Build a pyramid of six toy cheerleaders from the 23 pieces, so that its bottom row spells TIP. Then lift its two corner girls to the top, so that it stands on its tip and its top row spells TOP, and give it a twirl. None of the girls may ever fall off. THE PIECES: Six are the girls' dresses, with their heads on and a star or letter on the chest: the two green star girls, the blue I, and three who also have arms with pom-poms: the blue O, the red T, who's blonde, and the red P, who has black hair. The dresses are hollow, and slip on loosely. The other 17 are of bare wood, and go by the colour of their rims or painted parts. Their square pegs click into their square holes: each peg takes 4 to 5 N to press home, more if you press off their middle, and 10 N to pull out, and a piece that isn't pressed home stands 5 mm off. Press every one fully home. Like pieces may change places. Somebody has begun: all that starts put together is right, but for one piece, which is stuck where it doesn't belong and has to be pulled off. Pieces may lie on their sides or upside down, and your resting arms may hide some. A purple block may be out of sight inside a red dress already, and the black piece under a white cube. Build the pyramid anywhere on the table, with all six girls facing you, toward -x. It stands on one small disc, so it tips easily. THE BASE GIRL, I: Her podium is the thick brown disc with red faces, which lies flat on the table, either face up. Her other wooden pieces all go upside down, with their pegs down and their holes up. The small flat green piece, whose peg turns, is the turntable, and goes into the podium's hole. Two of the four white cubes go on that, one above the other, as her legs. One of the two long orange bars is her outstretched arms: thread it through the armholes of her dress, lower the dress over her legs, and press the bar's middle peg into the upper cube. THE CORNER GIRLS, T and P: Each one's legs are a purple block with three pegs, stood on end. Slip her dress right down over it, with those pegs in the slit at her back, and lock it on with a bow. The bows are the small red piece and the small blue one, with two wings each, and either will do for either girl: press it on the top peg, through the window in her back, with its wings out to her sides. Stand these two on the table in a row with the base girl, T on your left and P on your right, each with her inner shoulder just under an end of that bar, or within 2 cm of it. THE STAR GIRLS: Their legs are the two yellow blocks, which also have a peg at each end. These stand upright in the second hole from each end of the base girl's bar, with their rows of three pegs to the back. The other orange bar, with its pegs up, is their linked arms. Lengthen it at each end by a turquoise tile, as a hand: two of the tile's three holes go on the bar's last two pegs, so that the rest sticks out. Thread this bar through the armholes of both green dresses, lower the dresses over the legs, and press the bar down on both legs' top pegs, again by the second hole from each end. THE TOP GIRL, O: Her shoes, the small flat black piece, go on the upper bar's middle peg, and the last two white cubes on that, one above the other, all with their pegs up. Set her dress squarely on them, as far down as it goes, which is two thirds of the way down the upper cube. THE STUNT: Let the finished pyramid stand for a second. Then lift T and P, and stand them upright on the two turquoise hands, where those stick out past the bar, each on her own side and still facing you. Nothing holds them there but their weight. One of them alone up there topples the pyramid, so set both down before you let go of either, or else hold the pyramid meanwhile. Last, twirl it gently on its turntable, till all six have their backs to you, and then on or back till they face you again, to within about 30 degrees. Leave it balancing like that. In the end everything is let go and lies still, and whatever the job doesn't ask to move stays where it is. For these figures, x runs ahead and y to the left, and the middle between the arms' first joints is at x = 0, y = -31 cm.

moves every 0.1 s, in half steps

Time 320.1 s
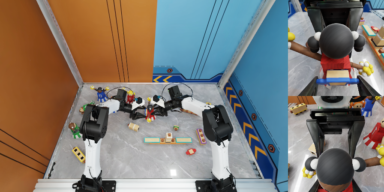C550 R510695384414550499502504600040 L506700384592538498499497400063

R459466486512486515490 L532484487506510494490
R451456483514482516490 L539478484507512493490
R444450481516480520490 L543474480508514491490
R442448480516480520490 L545472481508514491490
R437442479517478522490 L549468479508516488490
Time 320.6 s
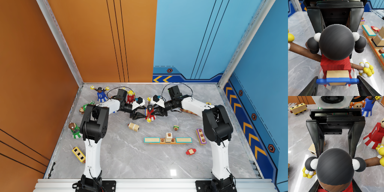C550 R510695384414550499502504600040 L506700384592539498499497400063

R432438476518476523490 L552466478509518487490
R429434474520476525490 L553464477510518488490
R426432474521474527490 L554462475511520486490
R421428471521472527490 L558460473511520483490
R418424469521470530490 L562458470511522483490
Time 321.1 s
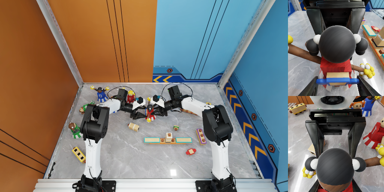C550 R510695384414551500502504600040 L507700385592540497499496400063

R418424469521470530490 L560458469511522483490
R418424469524470529490 L559458471511522483490
R418424469524470529490 L559458471512522481490
R418424469523470531490 L560458469512520481490
R418424469523470531490 L560458469514520483490
R418424469523470531490 L560458469514520483490
R418424469523470531490 L560458469514522483490
R418424469524470529490 L560458469514522483490
R418424469523470531490 L560458469512520481490
R418424469523470531490 L560458469512520481490
R418424469523470531490 L560458469512520481490
R418424469523470531490 L560458469514522483490
R435436475520476525490 L548464476510518485490
R447444483518480521490 L538470481509514487490
R455452485514482519490 L531474484506512490490
R456452486514484519490 L531474484506512490490
R463456488514486516490 L526478486506510490490
R469462490512488515490 L522480488505508492490
R474466493511490512490 L516482489504508493490
R477470495510490511490 L513484491504506493490
R483472496508492510490 L510486492503504495490
R487476499507494507490 L507488493503504495490
R490478501507494507490 L503490495500502496490
R493480500506496506490 L502490497
R491480499506496506490 L503490495
R491480499506496506490 L503490495
R491478499506496506490 L503490495
R491480499506496506490 L503490495
R491480499506496506490 L503490495
R491480499506496506490 L503490495
R491480499506496506490 L503490495
R491480499506496506490 L503490495
R493480500506496506490 L503492495
R493480500506496506490 L502492497
R493480500506496506490 L502492497
R493480500506496506490 L502492497
R493480500506496506490 L502492497
R493480500506496506490 L503492495
R493480500506496506490 L503492495
R493482500506496506490 L502492497
R493482500506496506490 L502492497
R493482500506496506490 L502492497
R493482500506496506490 L502492497
R493482500506496506490 L503492495
R493482500504496505490 L502492497
R493482500504496505490 L502492497
R493482500504496505490 L502492497
R493482500504496505490 L502492497
R493482500504496505490 L502492497
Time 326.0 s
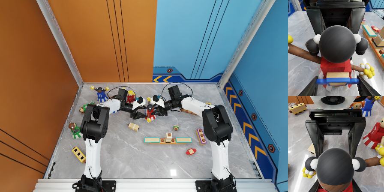C550 R510695385414551500502504600040 L507700385592539497499496400063

R493484500504496505490 L503492495
R493486500504498505490 L503494495
R496488500 L503496495
R496488500 L503496495
R503494502501500503490 L496498500500500500490
R510498504499502502490 L490500505501496503490
R515502507498504499490 L485502509
R515502507 L485502509
R519506507497506498490 L481504511500494504490
R522510507495506497490 L477506514500492504490
R523512508493508496490 L472508518501492506490
R528516508493508493490 L469508518500490507490
R530518509493510493490 L471510519500490507490
R530518509493510493490 L472510518500490507490
R530518509493510493490 L472510518500490507490
R530518509493510493490 L472510518500490507490
R530518509491510492490 L472510518500490507490
R528518508491510492490 L472510518500490507490
R530518509491510492490 L473510516500490507490
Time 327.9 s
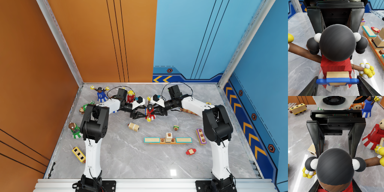C550 R510695385414550500501503600040 L507699385592538498499497400063

R531520508491510492490 L473510516500492507490
R531520508491510492490 L476510515500492507490
R531520508491510492490 L476510515500492507490
R531520508491510492490 L476510515500492507490
R525518506493508493490 L483508513500494507490
R519518503492506495490 L487506509501496506490
R515516502493506496490 L491504506
R511516502493504496490 L495502504501498503490
R507514500495502497490 L499498502499500502490
R503512499 L503496499500502500490
R503512499 L503496499
R503512499 L503496499
R503514499 L503496499
R503512499 L503496499
R503512499 L503496499
R503512499 L503496499
R503512499 L502496501
R503512499 L502496501
R504512500 L503496502
R504512500 L503496502
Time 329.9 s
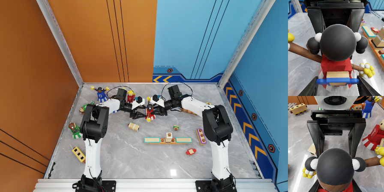C550 R510694385413550500501503600040 L506699385593538497499496400063

R503512499 L503496502
R504512500 L503496502
R502512501 L503496502
R503512499 L503496502
R503512499 L503496502
R504512500 L503496502
R503512502 L503496502
R503512502 L503496502
R503512502 L503498502
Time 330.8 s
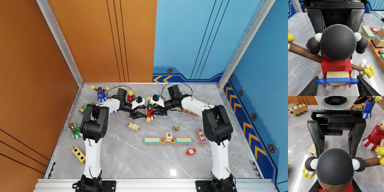C550 R510694385413550499501503600040 L506699385592538497499496400063

R504514500 L503498502
R504514500 L504498500
R504514500 L504498500
R504514500 L504498500
R504514500
R504514500 L504498500
R504514500 L504500500502500501531
R504514500 L503498502502500501531
R504514500 L501498503503500499527
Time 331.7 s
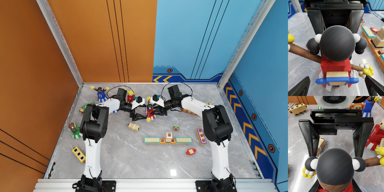C550 R510695385414550500501503600040 L506699385592538497499496400092

R503510499
R503506499
R503504499
R501504498
R501504498 L501500498500500500500
R503504499 L502502494
R503504499 L487496491497502501500
R503504499 L471492489
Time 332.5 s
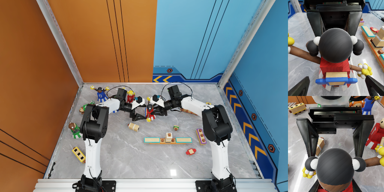C550 R510695385414551500502504600040 L506699385592538497498496400092

R501504498 L463486488
R503504499 L458482495
R503504499 L463480495
R501504498 L473480497
R501504498 L479482499
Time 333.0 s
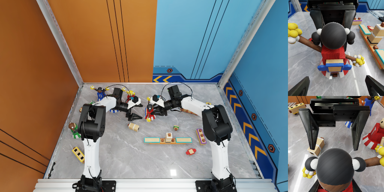C550 R510695385414551500502504600040 L500697384592539496497496400092

R501504498 L482482503501500498500
R503504499 L481486504
R501504498 L479490503498498499500
R501504498 L481490504
R503504499 L486494503
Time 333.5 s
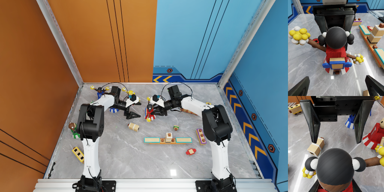C550 R510695385414551500502504600040 L498694386592538497497498400092

R503504499 L491498499
R501504498 L494500498
R501504498 L494502498
R501504498 L494502498
R503504499 L496502500
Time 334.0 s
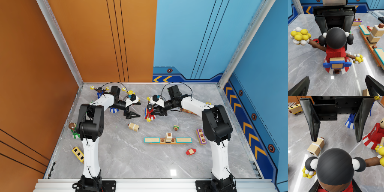C550 R510695385414551500502504600040 L497694386592538497497498400093

R503504499 L496502500
R503504499 L496502500
R501504498 L496502500
R501504498 L496502500
R501504498 L496502500
R501504498 L496502500
R501504498 L496502500
R501504498 L496502500
R501504498
R501504498
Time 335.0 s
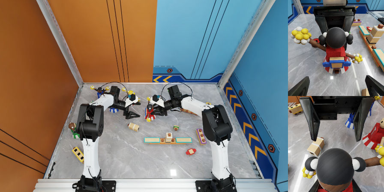C550 R510695385414551500502504600040 L497694385592538497498497400093

hold
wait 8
R503488495497500498490
R505474489493500496490
R507458493493502496490
R508442498495504497490
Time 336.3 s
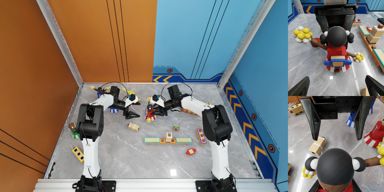C550 R510695384415553498502508600040 L496694386592538497498497400093

R521428518499510497490
R531414537504518498490
R546404555508524498490
R550398563513526499490
R548394559516524501490
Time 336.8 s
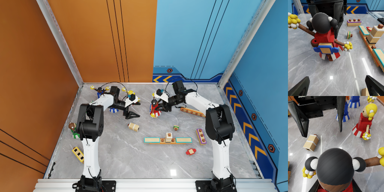C550 R519691392419558507516512598040 L496694386592538497498497400093

R549398560518526502490
R552402559521526501490
R556406564521528501490
R542410553522522502490
R546412555522522502490
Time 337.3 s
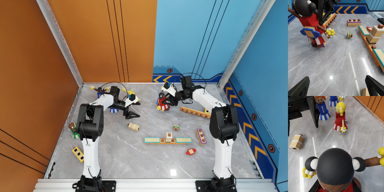C550 R531688402424561521534511593040 L496694386592538497498497400093

R550416556524524503490
R559414564527528503490
R547414556527522503490
R553414555527522503490
R554414553527524503490
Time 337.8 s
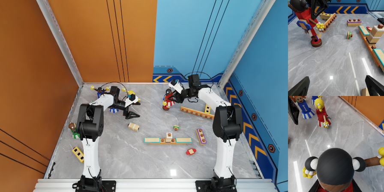C550 R542688410429563532548510587040 L496694386592538497498497400093

R564414560528526501490
R550414551529522502490
R558414551528522501490
R560414550528524501490
R569416551528528501490
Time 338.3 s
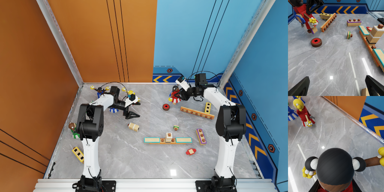C550 R555688418437564544563508578040 L496694386592538497498497400093

R555416544528522501490
R560416543528522501490
R564416541526524500490
R575416543527528498490
R560418536527522498490
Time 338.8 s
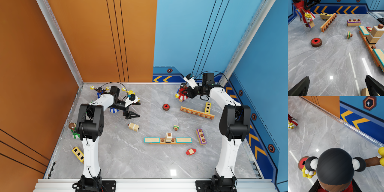C550 R569688424446564555575507566040 L496694386592538497498497400093

R563416535527524498490
R566414535527524498490
R578412538530528498490
R562410533530522498490
R569410532528524497490
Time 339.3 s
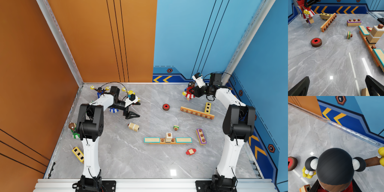C550 R584688427456564563585506553040 L496694386592538497498497400093

R572406532530524498490
R581404533531528496490
R566404530531522496490
R570404528532524494490
R573404527532524494490
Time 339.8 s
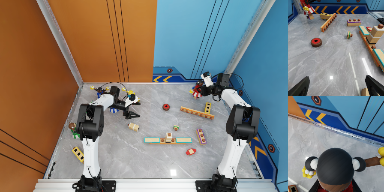C550 R598688430467563570592505539040 L496694386592538497498497400093

R583402527532528494490
R569402525532522494490
R575404524533524493490
R576408522533526493490
R586410522536528492490
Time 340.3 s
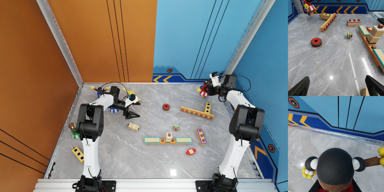C550 R612688431479561576597504524040 L496694386592538497498497400093

R567408521534522491490
R573414520534522491490
R574424518535522489490
R575432517534522491490
R574444514533522490490
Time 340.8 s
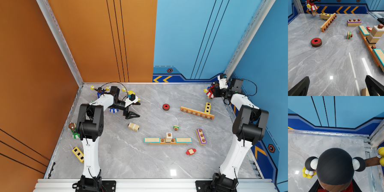C550 R626690430490559580599503509040 L496694386592538497498497400093

R569444515531520489490
R556448517530516491490
R538454519525510490490
R525460521524506489490
R517466522523504491490
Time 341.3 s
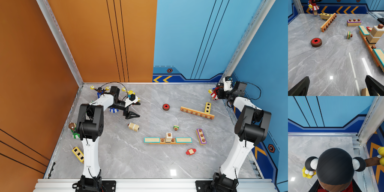C550 R634692429497556583600502502040 L496694386592538497498497400093

R513470520520502491490
R513470520518502490490
R511470519517502492490
R511470519517502492490
R510472518517500492490
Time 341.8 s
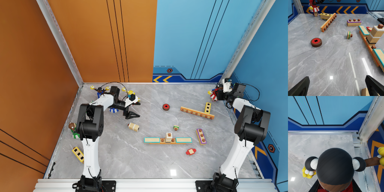C550 R634695429497556583600503501040 L496694386592538497498497400093

R510472518517500492490
R510472518514500492490
R510472518514500492490
R510470518514500492490
R510470518514500492490
R508470517514500492490
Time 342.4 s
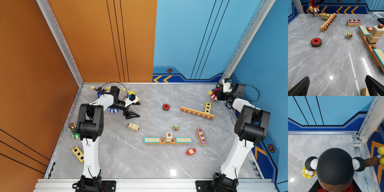C550 R634695429498555583600502501040 L496694386592538497498497400093

R508470517514500492490
R509472515513500494490
R508472514512500493490
R508472514512500493490
R508472514512500493490
R508472514512500493490
R508472514512500493490
R508472514512502493490
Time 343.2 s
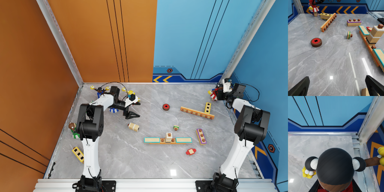C550 R634695429498555584600502501040 L496694386592538497498497400093

R508472514512502493490
R507474512510500495490
R504478509509500496490
R504478509508500495490
R502480508507500497490
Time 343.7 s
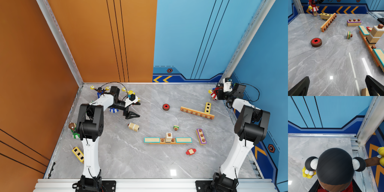C550 R635694430499553585600501501040 L496694386592538497498497400093

R503482507507500497490
R503482507507500497490
R503482507507500497490
R503482507507500497490
R502482508507500497490
R501482506507500497490
R501484506
R501488503
R501488503
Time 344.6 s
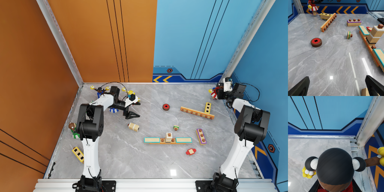C550 R635693431499551586600500501040 L496694386592538497498497400093

R501488503
R501490503
R501490503
R501490503
R501490503
R501490503
R501490503
R501492503
R499492502
R500492500
R500494500
R500494500
R500494500
R500494500
R500494500
R500494500
R500494500
R500494500
R500494500
R500494500
R500494500
R500494500
R500494500
R500494500
R500494500
R500496500
R500494500
R499498502
R501502503503500499490
R501506503
R502510501
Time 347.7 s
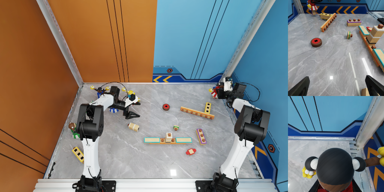C550 R635692431500549587600499501040 L496694386592538497498497400093

R498516499
R498524496
R498524496
R498522496
R499520497
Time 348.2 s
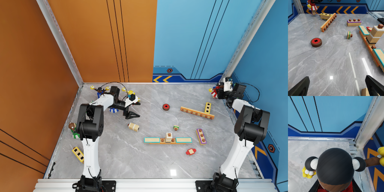C550 R635692432500548587600499501040 L496694386592538497498497400093

R499520497
R498520496
R498522496
R498522496
R498522496
R498520496
R498522496
R498522496
R498522496
R498522496
R498520496
R499518497
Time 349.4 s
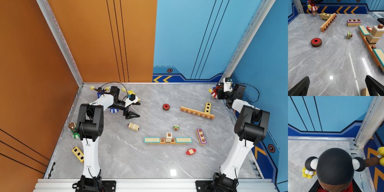C550 R635692431500549587600499501040 L496694386592538497498497400093

R498516499
R500514500
R500514500
R500514500
R500514500
R500514500
R500514500
R500514500
R500514500
R500512500
R500508500
hold
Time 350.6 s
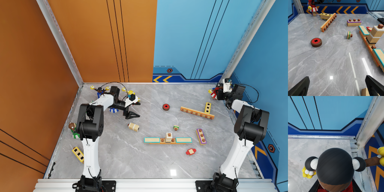C550 R635694431500550587600499501040 L496694386592538497498497400093

hold
R500502500
R500504500
R500504500
R500504500
R500504500
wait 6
R500502500
R500504500
R501506498
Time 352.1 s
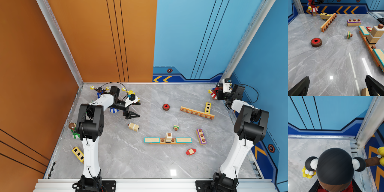C550 R635695431500549587600499501040 L496694386592538497498497400093

R499506497
R499504497
hold
hold
R498504499
R498504499
hold
hold
hold
hold
R498504499
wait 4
R498502499497500501532
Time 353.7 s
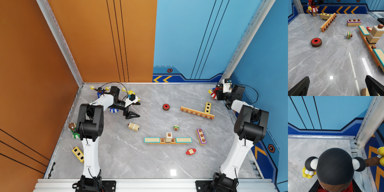C550 R635695431500549587600499501042 L496694386592538497498497400093

R500502500497500501532
R498502499497500501528
hold
R497494482
R497486467
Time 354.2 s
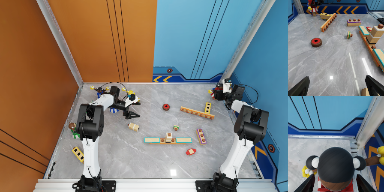C550 R635696431500550587600499501071 L496694386592538497498497400093

R497482448494498501500
R501464439494500501500
R492460431487500499500
R480472421474500500500
R460496413461500501500
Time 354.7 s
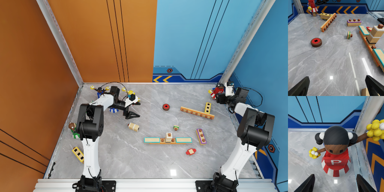C550 R635694420500555583600500500071 L496694386592538497498497400093

R453516403451500499500
R455524410452500500500
R448524407451500499500
R444520402449500498500
R448514407452500498500
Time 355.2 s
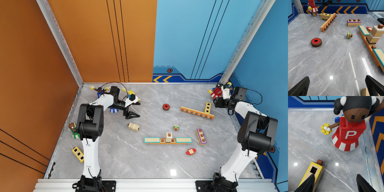C550 R627696408500573568600500499071 L496694386592538497498497400093

R445508403452500498500
R446506399450500497500
R455504407456500498500
R451498405454500497500
R451494402452502498500
